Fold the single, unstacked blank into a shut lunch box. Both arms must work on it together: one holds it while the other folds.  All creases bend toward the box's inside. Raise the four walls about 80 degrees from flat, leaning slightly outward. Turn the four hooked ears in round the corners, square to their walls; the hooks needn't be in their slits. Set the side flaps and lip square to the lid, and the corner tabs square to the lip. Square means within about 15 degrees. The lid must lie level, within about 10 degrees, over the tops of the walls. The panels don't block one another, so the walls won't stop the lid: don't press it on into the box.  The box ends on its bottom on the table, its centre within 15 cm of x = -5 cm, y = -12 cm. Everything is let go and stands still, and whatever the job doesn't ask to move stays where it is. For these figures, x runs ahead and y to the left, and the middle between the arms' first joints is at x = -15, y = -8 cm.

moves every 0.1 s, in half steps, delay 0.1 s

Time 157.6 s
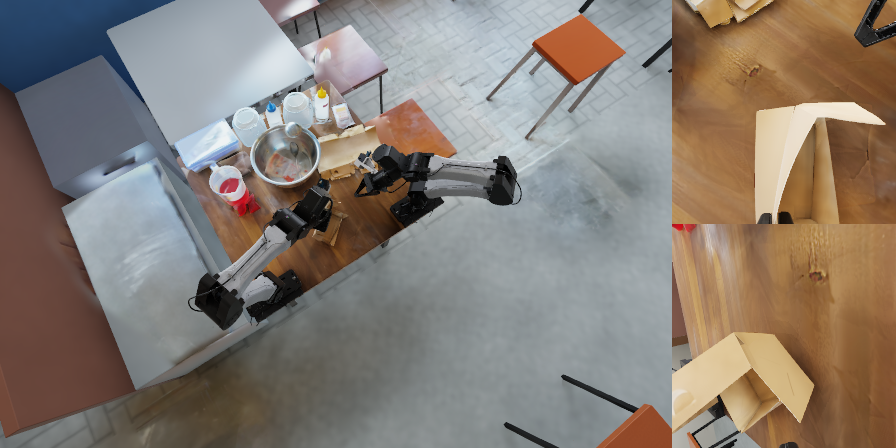C572 R514760361426563476557578527000 L487744339524585546591496460005

R488466504489462551500 L528498502500554497496
R490470502489462551500 L528498502499552496496
R493478493494468541500 L523496501499540496496
R494480492494474536500 L520496501499536496496
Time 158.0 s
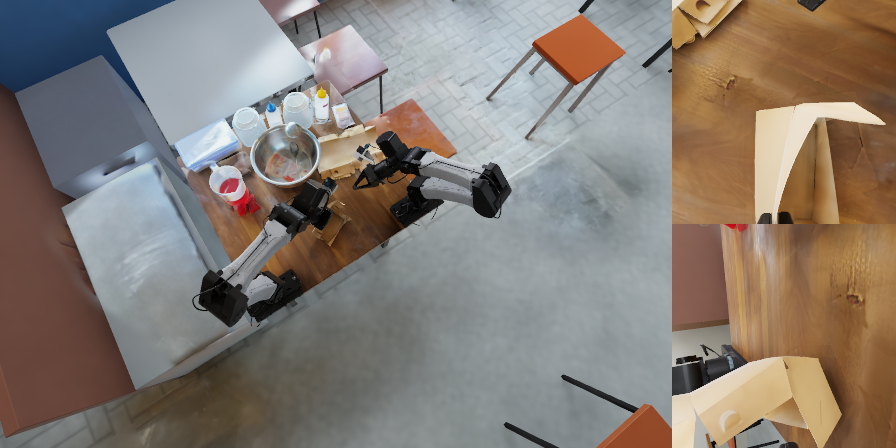C572 R512757366418545463538589523000 L489745341533586539580496440005

R497486495495478531500 L517498500499532496496
R497490500494484526500 L514498500499526496496
R500500500493488517500 L510498500499520496496
R500500497493490515500 L510498500499516496496
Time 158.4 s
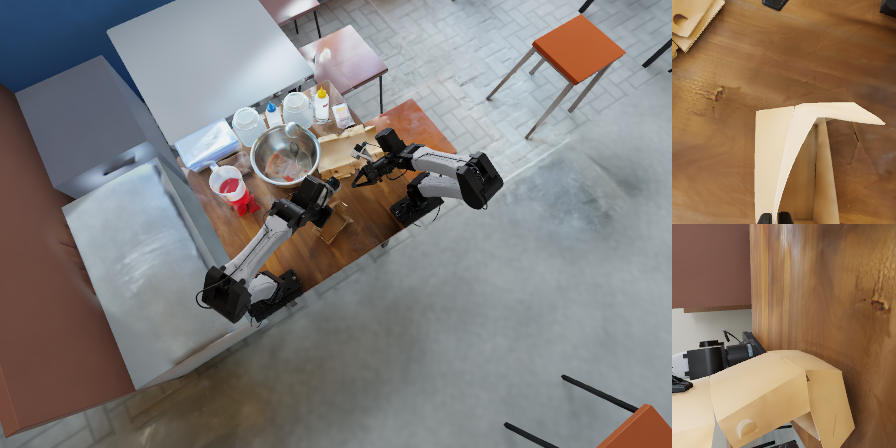C572 R512757367418536456529593521000 L490745341537586536573497432005

R502500499494494512500 L507498503498514494496
R502504499495496506500 L505498504497508495496
R503504498494498502500 L503498505497504495496
R503502498 L504498502497504495496
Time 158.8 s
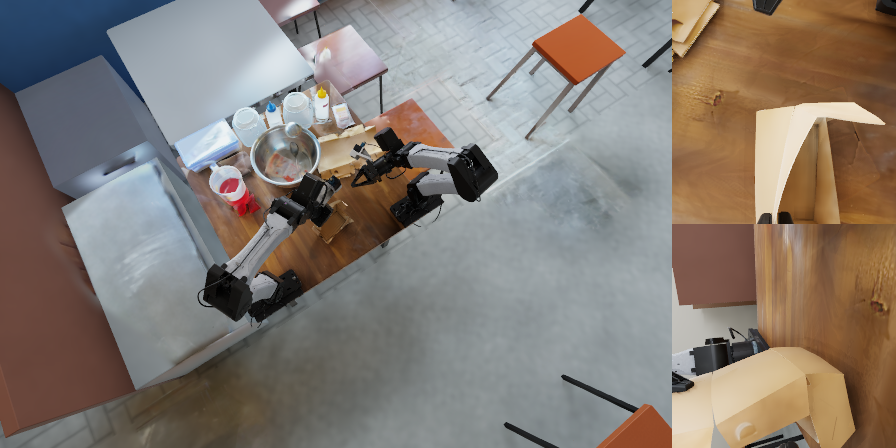C572 R512758368418534454529594518000 L490745343538586535572496431005

R502498496 L503498498497504495496
R502496496 L503498498498504494496
R501494494 L505498497498504494496
R501494494 L505498497498504494496
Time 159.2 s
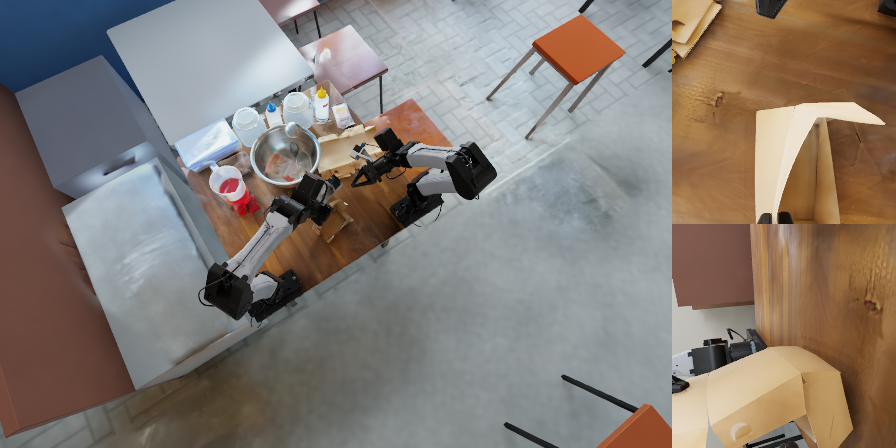C572 R512758368418534454529594518000 L490745343538586535572496431005

R501494494 L505498497498504497496
R501494494 L503498498
R502496496
hold
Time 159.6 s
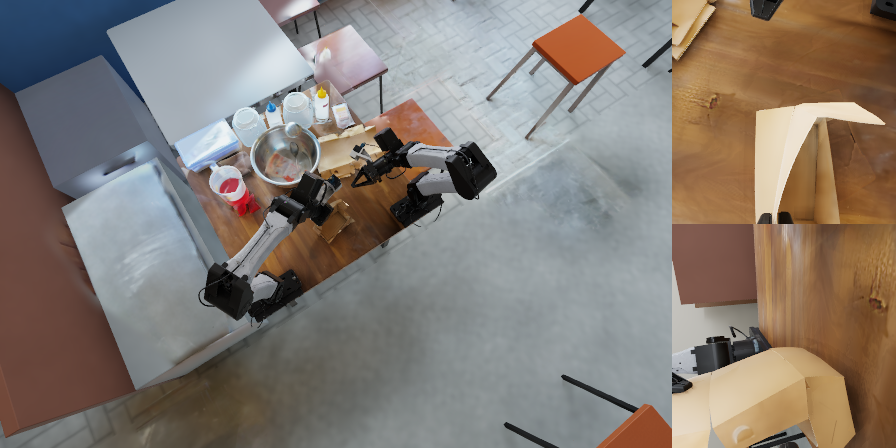C572 R512758367418533453528595517000 L491745343540585533571494430005

hold
hold
hold
hold
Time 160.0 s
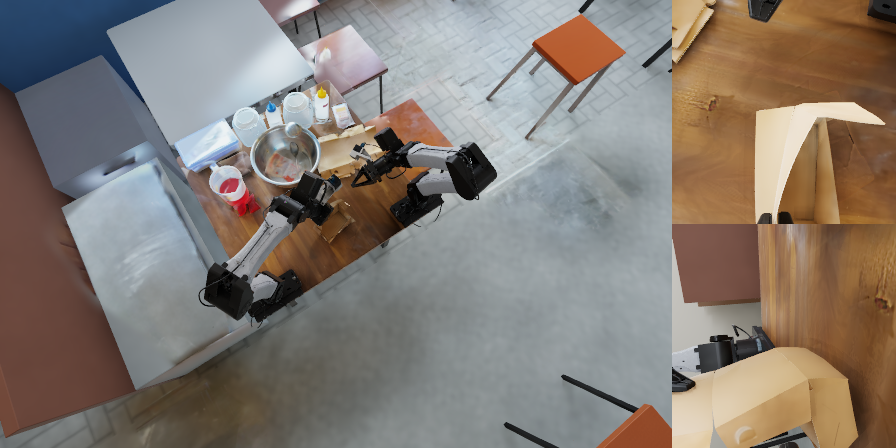C572 R512757367418532453527595517000 L491744343540585533571494430005

R502504499
hold
hold
hold
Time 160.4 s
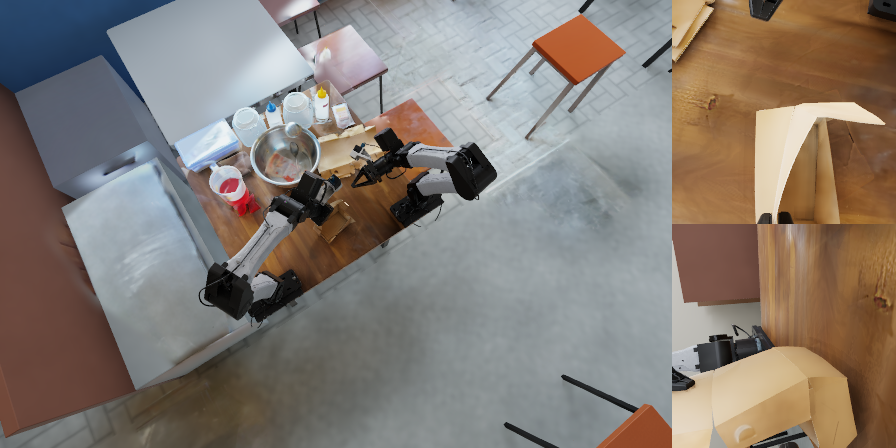C572 R512757367418532453527595517000 L491745343540586533571494430005

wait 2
L493500507506498505496
L486500515512494511496
L480500521520492518496
L482498523525492522496
L485494520532492524496
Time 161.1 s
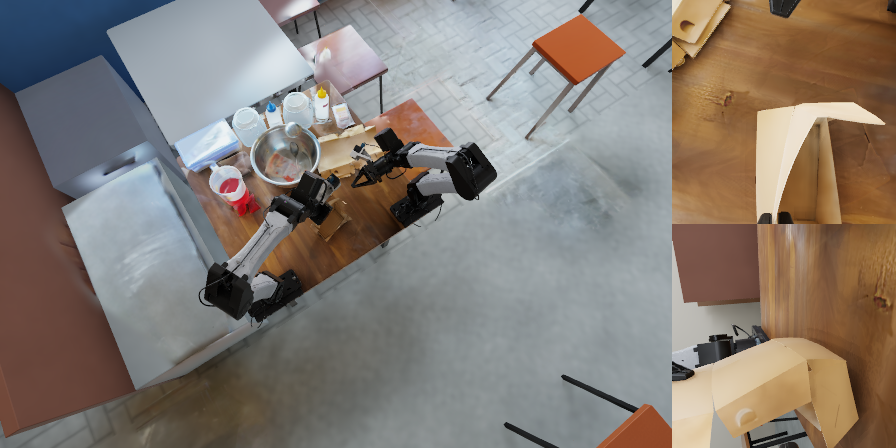C572 R512757367418532453527595517000 L489745344534586537573500432005

L489494515534492528496
L487496509534494528496
L486498508533492526496
L486498508532492524496
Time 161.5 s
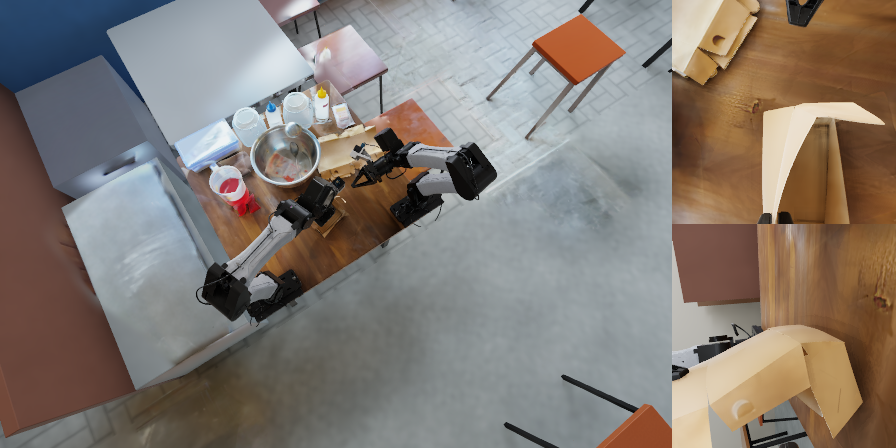C572 R512757367418532453527595517000 L489744346524584549572518433005

L487498506532494524496
L489498505530494523496
L489498505530494523496
L490496507529494521496
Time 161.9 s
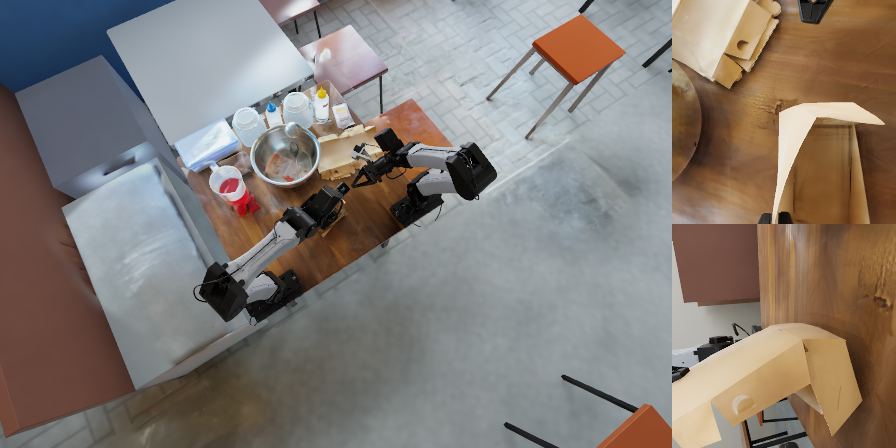C572 R512757367418532453527595517000 L489744346515580559568535436005

L490496507529494521496
L490496507529494521496
L489498505529494521496
L487500506529494521496
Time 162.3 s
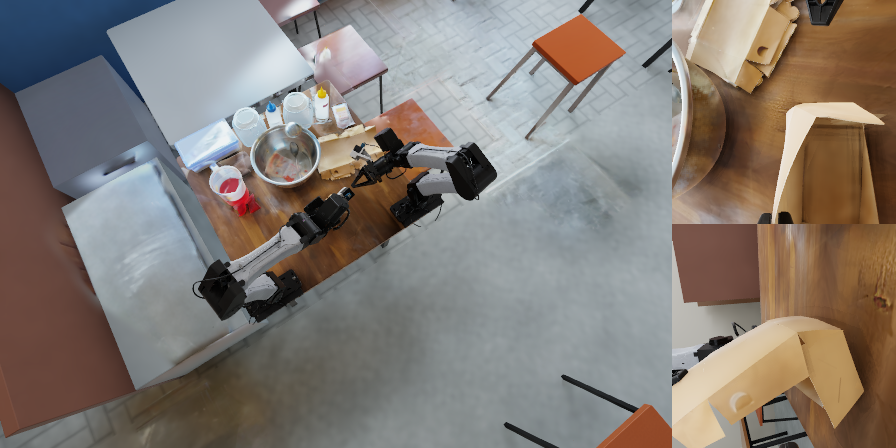C572 R512757367418532453527595517000 L489744346506573569564550441005

L487502506529494521496
L487502506527494520496
L490502507527494520496
L490502507527496520496
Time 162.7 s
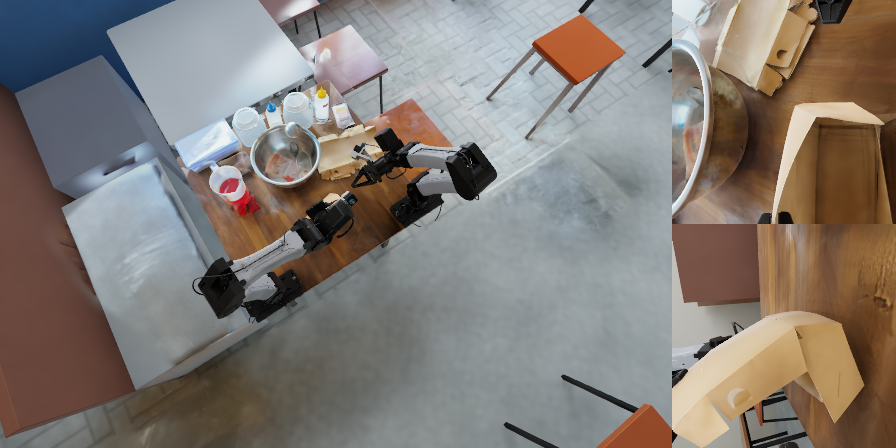C572 R512758367418532453527595517000 L489744346501566575559560446005

L491504504524496520496
L491508501523496518496
L493510500520498518496
L491512501515498514496
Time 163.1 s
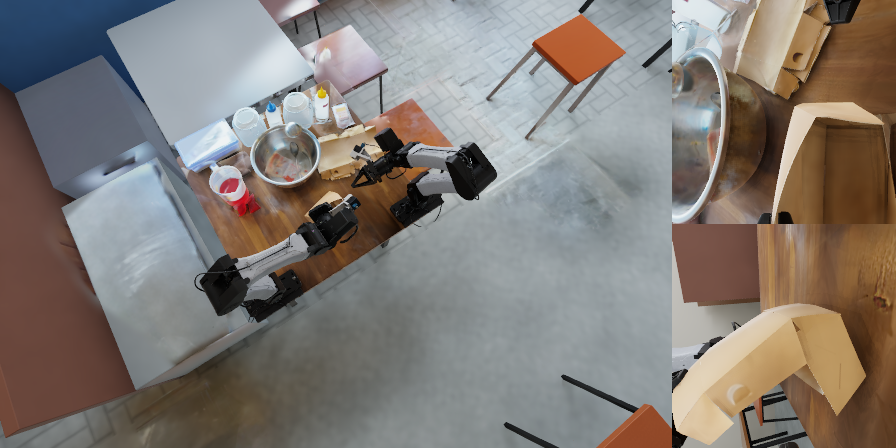C572 R512758367418532453527595517000 L489745346496559581553570452005

L488514501511498512496
L487514499507498510496
L488516496504498509496
L489514495503498508496
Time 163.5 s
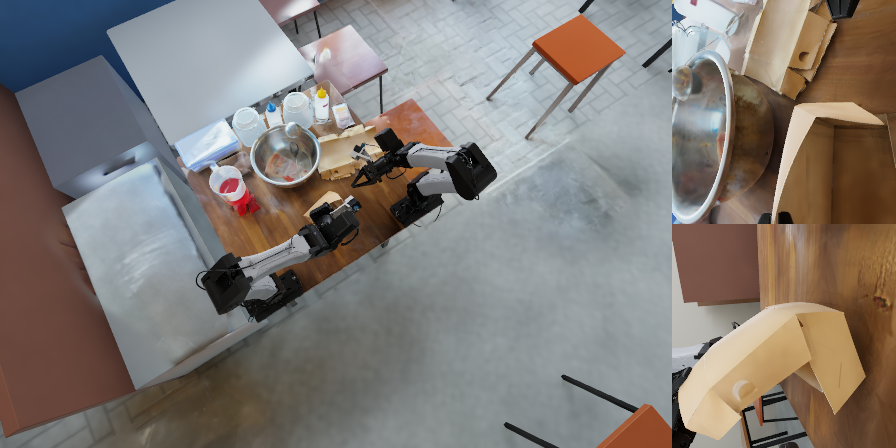C572 R512758367418532453527595517000 L489746347494556583550573454005

L489514495503498505496
L489512495503498505496
L489512495503498505496
L489510495
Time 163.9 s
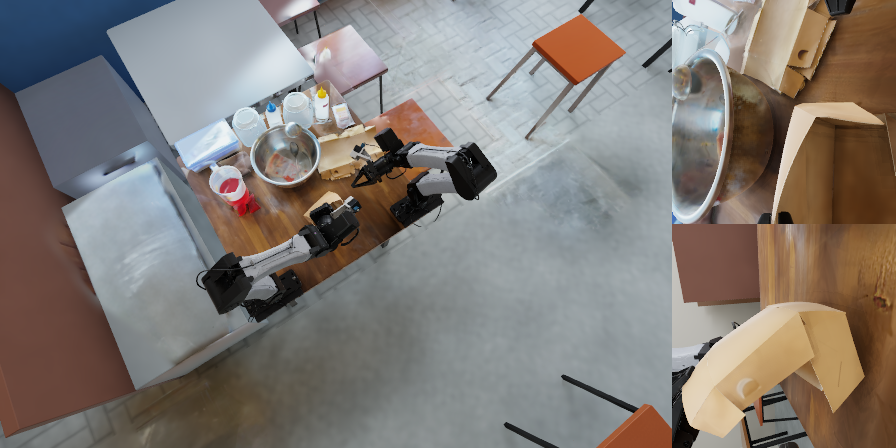C572 R512758367418532453527595517000 L489746347494556583550574454005

L489510495503498505496
L492506496
L496502498
hold
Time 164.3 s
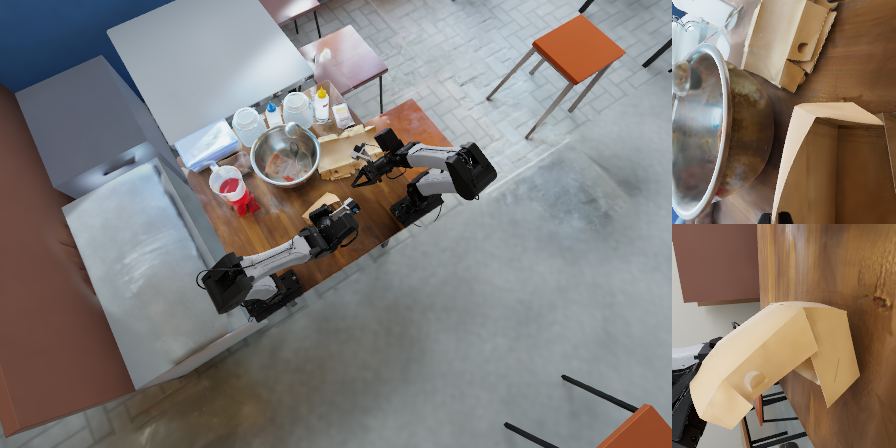C572 R512758367418532453527595517000 L488748346492555583548575455005

hold
hold
hold
hold
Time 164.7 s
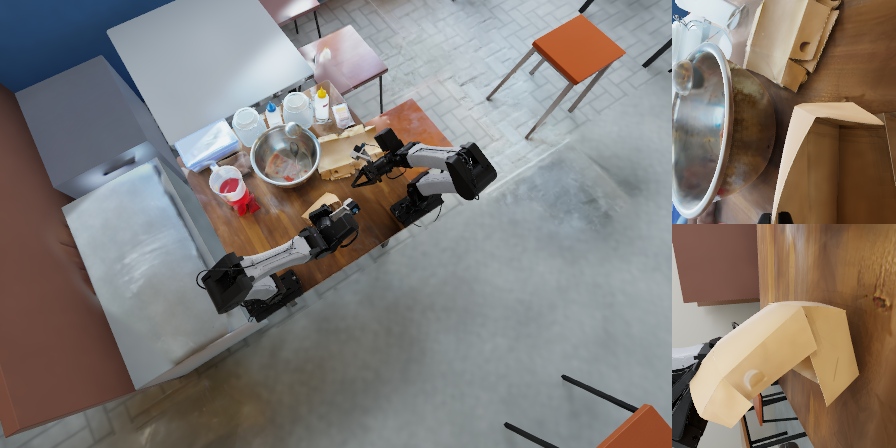C572 R512758367418532453527595517000 L487748346492555583548575455005

R486498508515498504500
R473496517530496508500
R457496518540492511500
R445492519545488515500
R436488520549484517500
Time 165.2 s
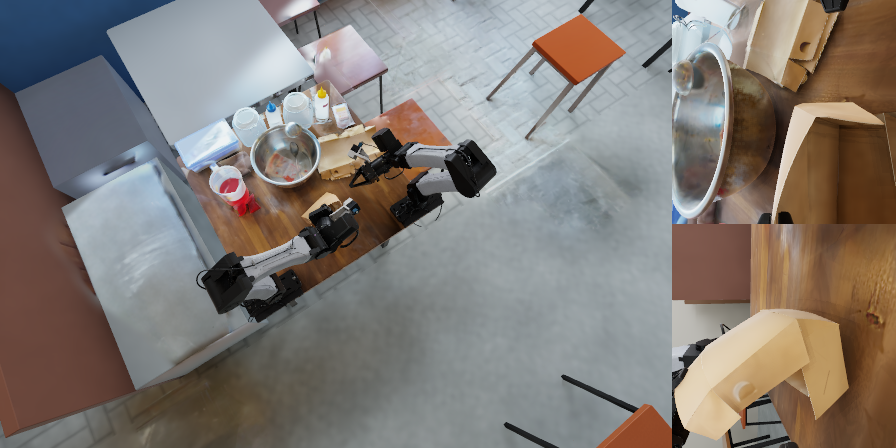C572 R509759368419536454526593527000 L487748346492555583548575455005

R430486522553484519500
R429488518553482519500
R430492512553482519500
R432496508553482519500
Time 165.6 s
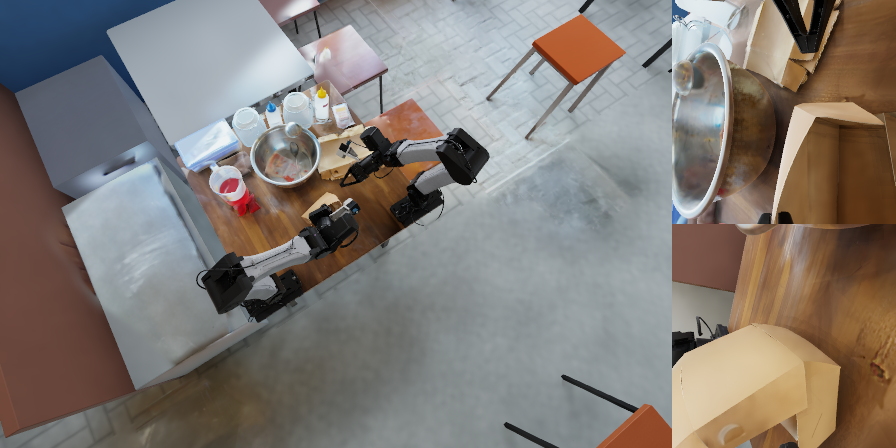C572 R500761369422542454516585551000 L487748346492555583548575455005

R434498507553482519500
R437500505553482519500
R442500504548484520500
R455496505538488515500
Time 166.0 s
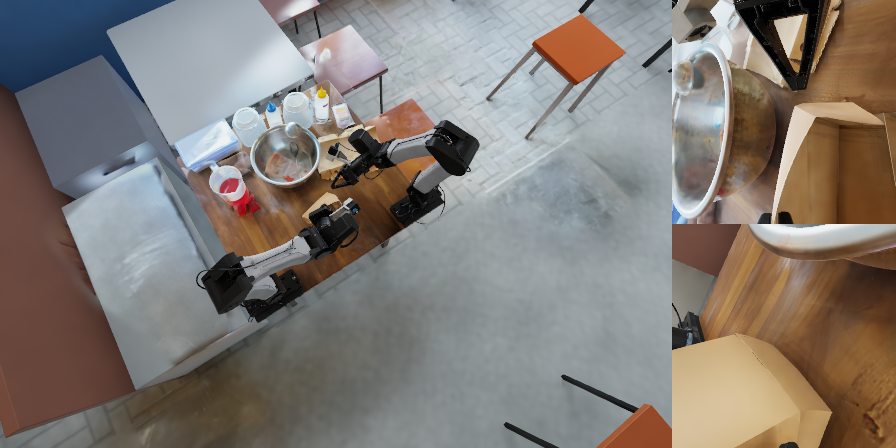C572 R493763368424547456507574567000 L487747346492555583548575455005

R461496503532490514500
R462492502529490514500
R464494498526490513500
R471490501520492511500
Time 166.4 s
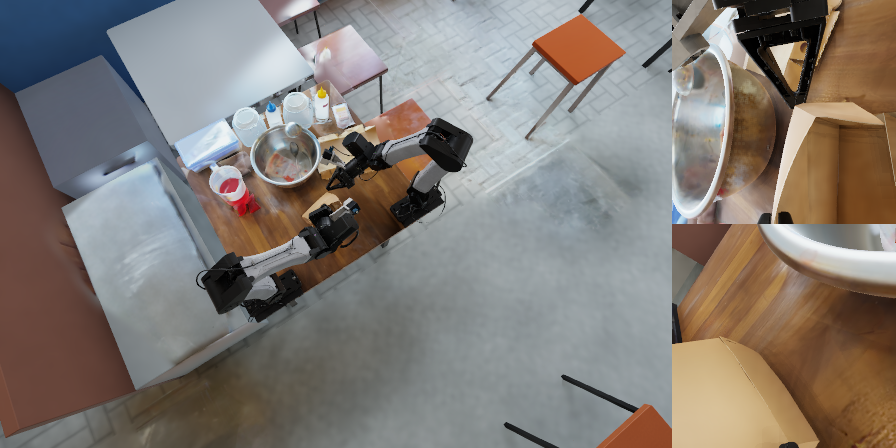C572 R490766367424550458500564577000 L487747346492555583548575455005

R473490499517494510500
R473490497514492510500
R474490494511492509500
R478490493507494507500
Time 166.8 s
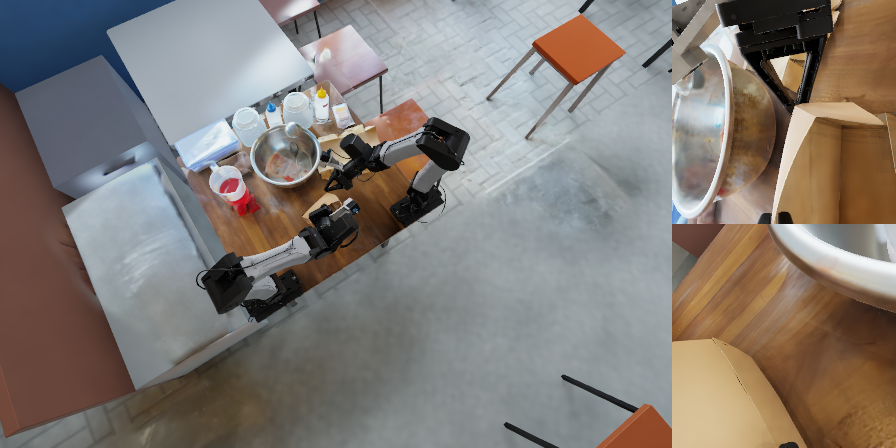C572 R488767367425552459496559581000 L487747346492555583548575455005

R481490494503496505500
R482488495502498506500
R483488497
R483486497502498506500
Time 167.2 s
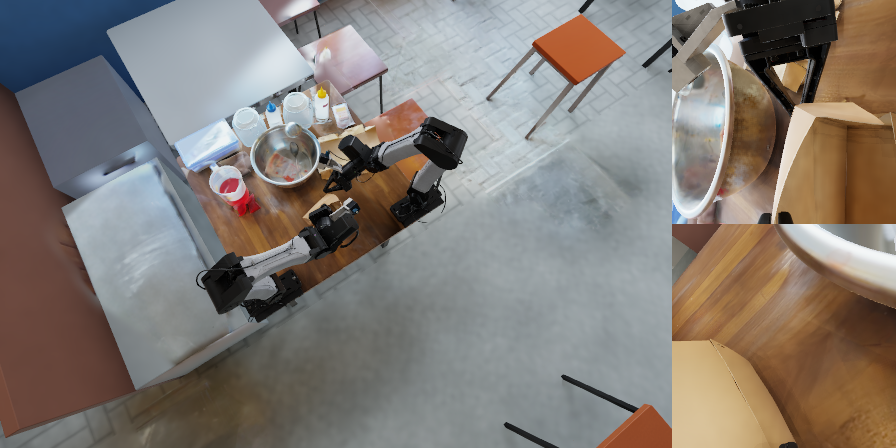C572 R487768366425552458495558581000 L487747346492555583548575455005

R485486496
R486488498
R487488499
R491492501
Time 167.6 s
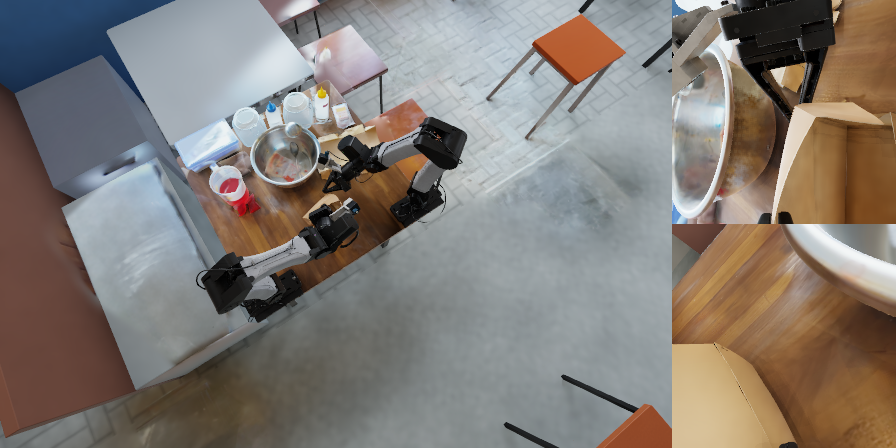C572 R486767366425551458493557582000 L487747346492555583548575455005

R494496499
hold
hold
hold
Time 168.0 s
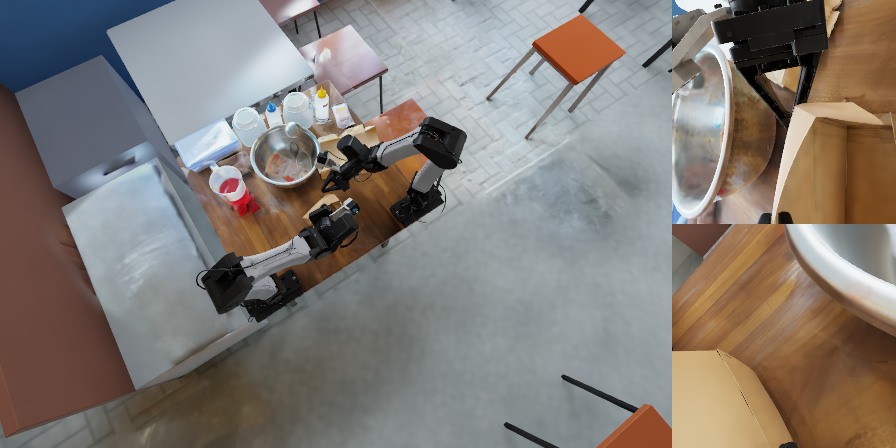C572 R485766366425551458493557582000 L487747346492555583548575455005

hold
L499494506504500502496
L497490510508498504496
L495486511516498509496
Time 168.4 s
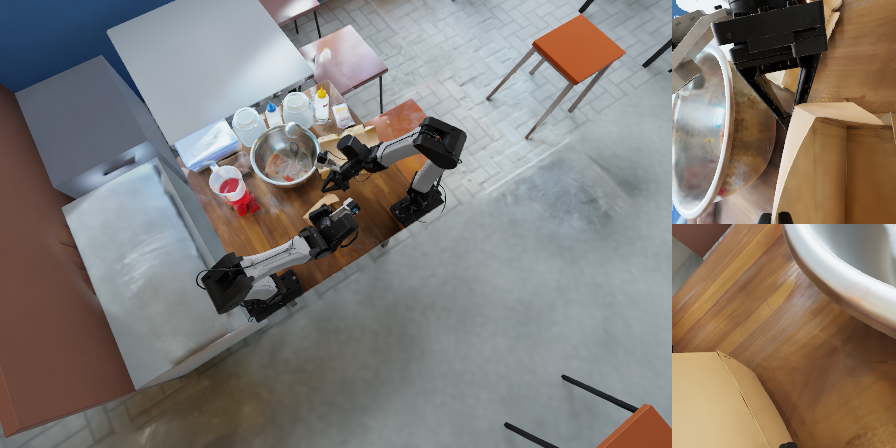C572 R485766366425551458493557582000 L488747347492554584549576456005

L492484513519496513496
L492488513523496518496
L494488512527496520496
L495494511525496522496
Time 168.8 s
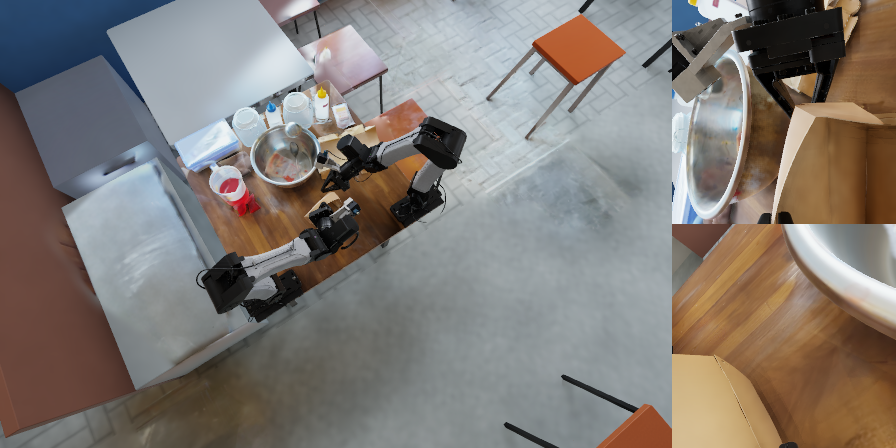C572 R485766366425551458493557582000 L487746347490547588546581463005

L495498511523496523496
L497496510522496521496
L497496510522496521496
L499496506521496520496
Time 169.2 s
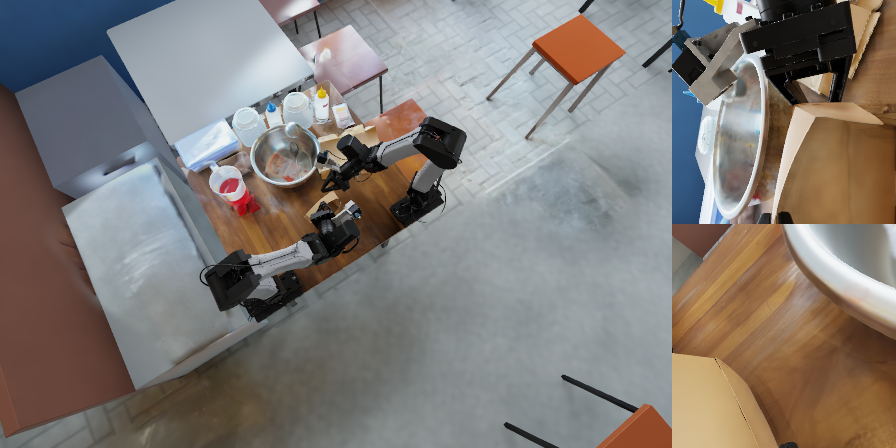C572 R485766366425551458493557582000 L487746348486536592538588471005

L500496507521496520496
L501496504520496518496
L499496506519496516496
L499496506516496516496
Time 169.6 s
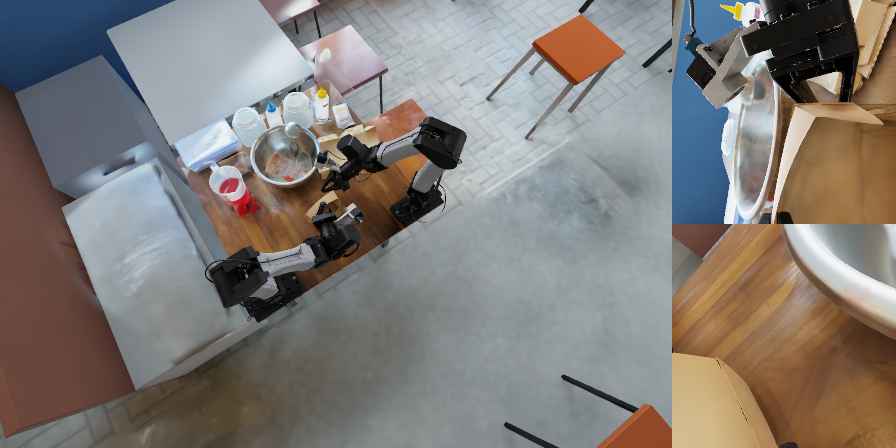C572 R485766366425551458493557582000 L487747348483527595530593479005

L499494506516496516496
L501496504515496514496
L501498504514496512496
L500500503511496512496
